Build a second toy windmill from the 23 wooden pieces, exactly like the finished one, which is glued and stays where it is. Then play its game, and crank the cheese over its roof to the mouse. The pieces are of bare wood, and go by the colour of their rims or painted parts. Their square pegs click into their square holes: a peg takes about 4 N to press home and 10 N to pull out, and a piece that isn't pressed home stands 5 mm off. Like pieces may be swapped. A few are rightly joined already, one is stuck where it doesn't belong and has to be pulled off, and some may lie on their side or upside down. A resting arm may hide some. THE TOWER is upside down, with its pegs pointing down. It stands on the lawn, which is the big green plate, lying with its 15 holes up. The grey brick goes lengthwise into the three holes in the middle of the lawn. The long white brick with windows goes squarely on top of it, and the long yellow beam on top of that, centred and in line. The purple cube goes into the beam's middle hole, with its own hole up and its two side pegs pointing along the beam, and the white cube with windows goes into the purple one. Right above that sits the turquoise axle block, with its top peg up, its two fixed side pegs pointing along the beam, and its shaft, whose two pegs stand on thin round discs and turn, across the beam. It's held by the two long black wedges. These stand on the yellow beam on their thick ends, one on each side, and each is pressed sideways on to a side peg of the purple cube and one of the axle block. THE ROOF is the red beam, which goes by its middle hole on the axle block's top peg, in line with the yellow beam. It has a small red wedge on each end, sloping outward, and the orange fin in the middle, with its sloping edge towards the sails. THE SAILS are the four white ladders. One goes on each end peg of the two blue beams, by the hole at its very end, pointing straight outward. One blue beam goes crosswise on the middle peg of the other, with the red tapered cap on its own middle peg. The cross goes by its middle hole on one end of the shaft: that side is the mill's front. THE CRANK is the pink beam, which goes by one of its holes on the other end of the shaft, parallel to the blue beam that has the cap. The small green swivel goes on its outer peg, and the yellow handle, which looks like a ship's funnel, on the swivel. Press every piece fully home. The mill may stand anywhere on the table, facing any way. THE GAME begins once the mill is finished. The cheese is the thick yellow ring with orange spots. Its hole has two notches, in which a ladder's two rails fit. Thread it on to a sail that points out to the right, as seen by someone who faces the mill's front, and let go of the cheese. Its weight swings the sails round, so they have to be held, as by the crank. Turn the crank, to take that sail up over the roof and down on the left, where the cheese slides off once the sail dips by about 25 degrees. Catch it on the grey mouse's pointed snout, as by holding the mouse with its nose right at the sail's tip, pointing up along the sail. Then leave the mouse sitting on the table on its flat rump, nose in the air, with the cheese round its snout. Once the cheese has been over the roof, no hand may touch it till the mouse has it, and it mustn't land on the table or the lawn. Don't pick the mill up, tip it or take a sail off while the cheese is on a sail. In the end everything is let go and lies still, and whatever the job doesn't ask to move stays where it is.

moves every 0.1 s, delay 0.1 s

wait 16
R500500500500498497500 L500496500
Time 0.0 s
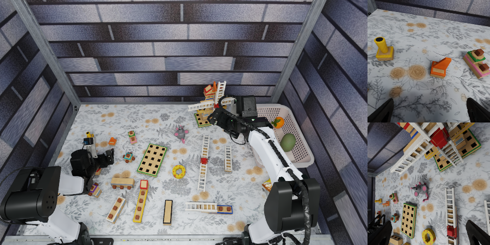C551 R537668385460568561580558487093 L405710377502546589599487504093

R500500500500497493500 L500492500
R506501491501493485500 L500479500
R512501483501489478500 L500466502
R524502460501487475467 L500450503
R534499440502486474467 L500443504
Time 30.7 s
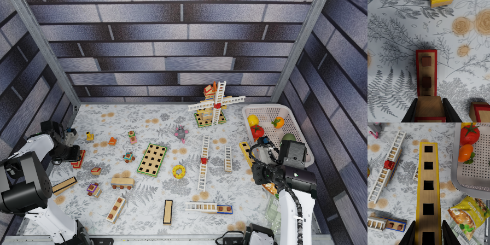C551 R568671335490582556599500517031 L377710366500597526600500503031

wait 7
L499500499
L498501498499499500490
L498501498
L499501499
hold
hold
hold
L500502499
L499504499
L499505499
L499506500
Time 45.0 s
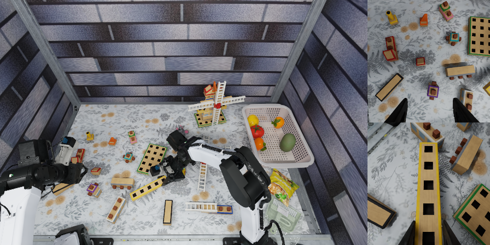C551 R478707336438572469451496587031 L405673335510584554599499484057

R504505488494499499490 L502497498
R502501493497500499490 L502497498
R501500497 L502497498
R501500497 L502497498
R501500498 L501498499
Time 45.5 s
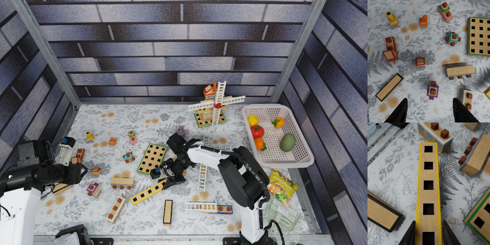C551 R478708333439572465450500587031 L406672335510583555599500483057

R501500498
R501500498
R501500498
R501500498
R501500498
R501500498
hold
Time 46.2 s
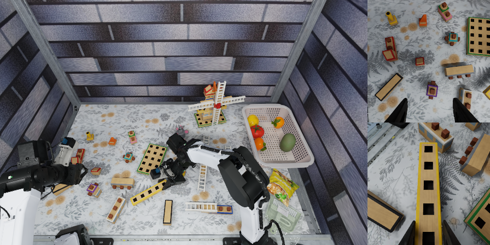C551 R478708333440572465450500587031 L406672334510583555599499483057

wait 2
R501505500
R501510500
R500513501
R498514503
R497512504501500502490
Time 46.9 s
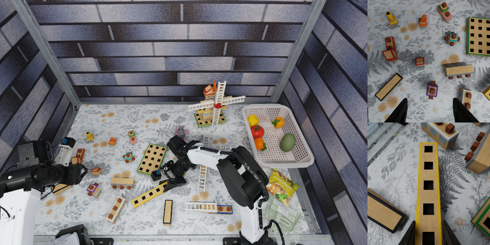C551 R479711332441572464450503587031 L406672334510583555599499483057

R497510504
R497508504502500503490
R497508505
R497508505
R497506505
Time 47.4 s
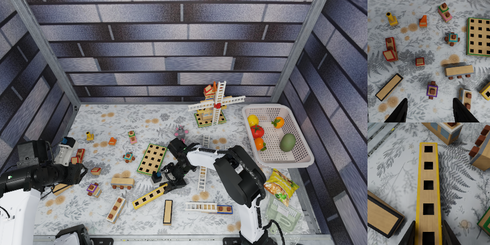C551 R479715331440571463450502587031 L406672334510583555599499483057

R498505505
R499504505
R499504505
R500503504
R500503504
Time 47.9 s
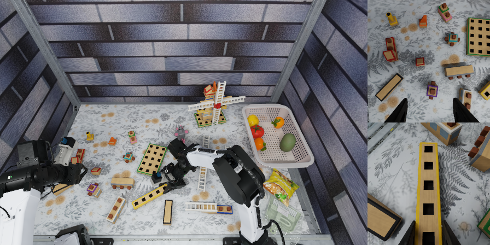C551 R479715331439570463450501586031 L406672334510583555599499483057

R500503504
R500503504
R500503504
R500503504
R500503504
R500503504
R500503504
R501503504
R501503503
R500501502
R500500500500500500490
R500500500500500500527
R500500501500500500527
R500500500500500500525
hold
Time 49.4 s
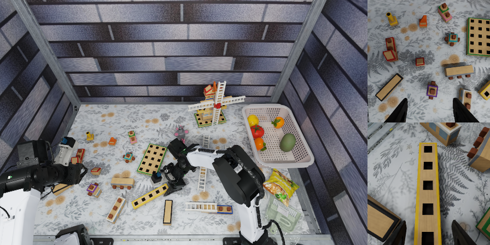C551 R478715332439570464450501586057 L406672334510583555599499483057

hold
hold
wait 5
R505495502 L500501500499497499500
R509491504 L500501500498494499500
R518480509 L500501500495485496500
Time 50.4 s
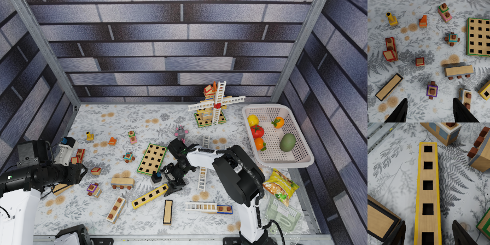C551 R479715331439570463449502586057 L406672334510583555599499484057

R526469515501502500500 L497500499492477495500
R540458517501517500500 L495503505488465493500
R550451513502530499500 L493508511485457491500
R562452505501541498500 L493518528483451490483
R566458507501546496500 L492524542483447490483
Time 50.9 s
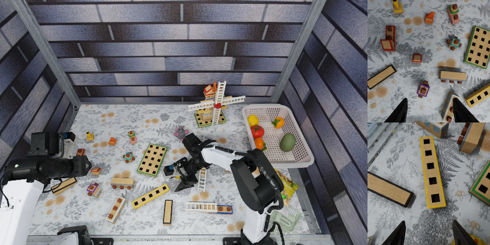C551 R496704333433571476471505595057 L409672339504589545598488516050

R572463511500550494500 L493527553485448492491
R578464512499551493500 L494527560488450494500
R583465509497551493500 L495524563492454495500
R586467503495550493500 L496523566493458496500
R585471498493549492500 L497525564493461496500
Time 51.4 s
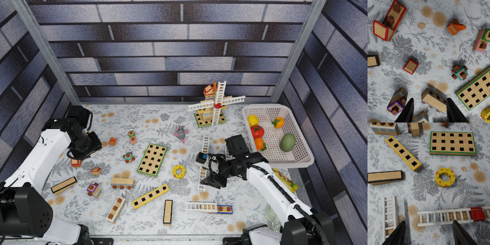C551 R527687337435573522535502594057 L410685364496597522574488567041

R583473494492549492500 L499526560491463496500
R579470495493549493500 L499526549489465496500
R576467496495549493500 L500525540488467496500
R564472496496545493500 L500522526487470496500
R553477495496541493500 L500520517486473496500
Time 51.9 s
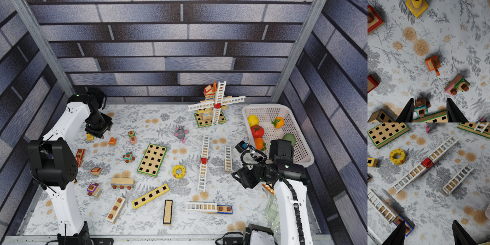C551 R558676336464579549585506553057 L411694392497599515541488590041

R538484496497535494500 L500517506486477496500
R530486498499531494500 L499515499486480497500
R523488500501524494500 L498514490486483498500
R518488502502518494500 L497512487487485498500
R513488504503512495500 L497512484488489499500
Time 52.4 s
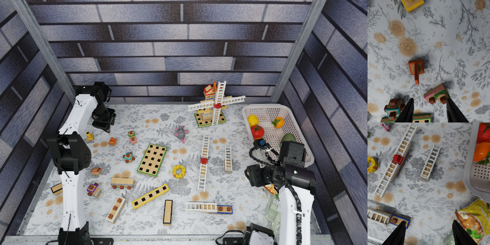C551 R566675334483584552597506523057 L413696399501600508520492598041

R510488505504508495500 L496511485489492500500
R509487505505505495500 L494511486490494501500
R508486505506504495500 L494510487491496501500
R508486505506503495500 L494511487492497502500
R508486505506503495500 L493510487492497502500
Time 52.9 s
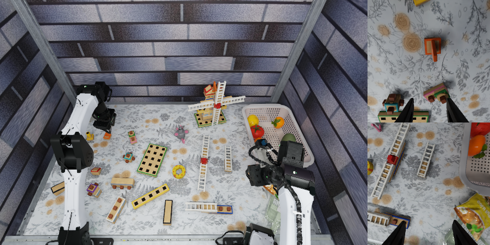C551 R567675333485584552598506519057 L413697398502600505516495599041

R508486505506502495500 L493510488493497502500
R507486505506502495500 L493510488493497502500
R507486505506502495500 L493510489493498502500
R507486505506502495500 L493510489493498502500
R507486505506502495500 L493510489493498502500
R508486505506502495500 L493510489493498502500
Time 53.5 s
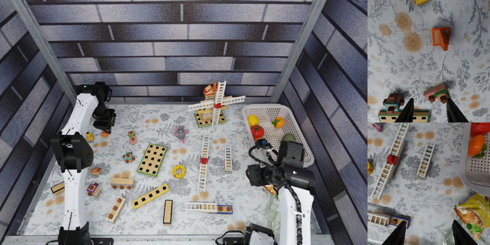C551 R567675333486584552598505519057 L413697398502600505515495599041

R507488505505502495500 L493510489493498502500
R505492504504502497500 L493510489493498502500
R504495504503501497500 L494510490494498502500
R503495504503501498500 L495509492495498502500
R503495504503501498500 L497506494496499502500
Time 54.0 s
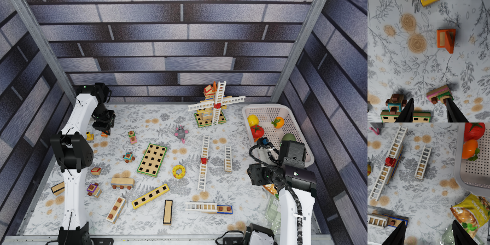C551 R568673334488583554598503518057 L412698396502600501514499599041

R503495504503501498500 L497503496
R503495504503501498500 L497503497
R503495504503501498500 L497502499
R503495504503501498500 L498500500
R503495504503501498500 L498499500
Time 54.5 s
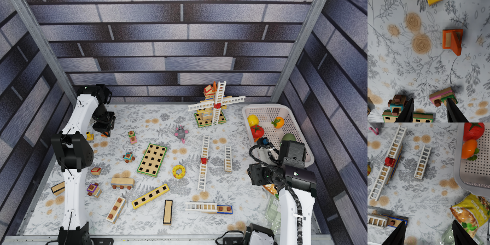C551 R568673334489583554598502517057 L412699395502600499514501599041

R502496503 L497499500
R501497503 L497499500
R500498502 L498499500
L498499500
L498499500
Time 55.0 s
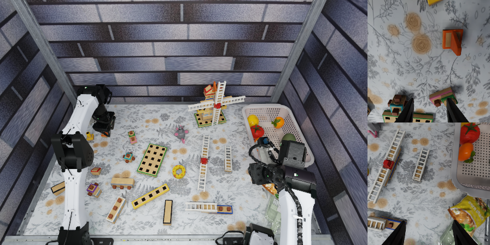C551 R568672334490582556599500517057 L412699395502600499513501599041

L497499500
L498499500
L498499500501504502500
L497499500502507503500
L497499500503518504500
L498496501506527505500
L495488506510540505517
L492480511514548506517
